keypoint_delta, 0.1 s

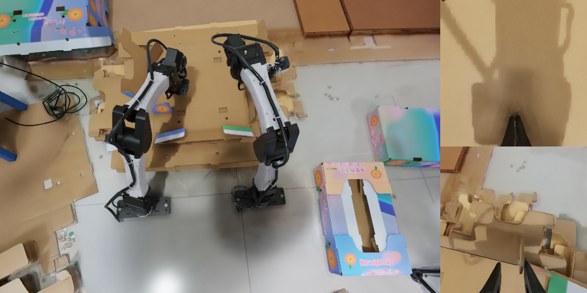R 179 726 525, 57 76 32, 29 18 -94, 23. L -145 903 608, 10 93 36, 97 0 -26, 0. Camera 1017, 3 93 36, 100 -3 0

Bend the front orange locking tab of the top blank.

R498501508499497507502500499 L503504499496503495496503494
